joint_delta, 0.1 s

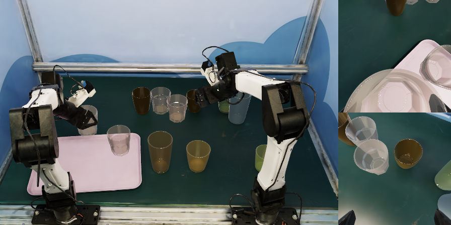R joints 18 92 70 -27 -8 -9, 405 -149 167, 56 34 -76, 50 -87 -2, 97. L joints 12 73 51 -38 31 43, 311 285 146, 52 -41 -75, -64 -77 -2, 82. Camera -622 -20 963, 76 1 -65, 2 -100 0

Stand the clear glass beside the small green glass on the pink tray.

R545641683449465452501 L518500430548549561493
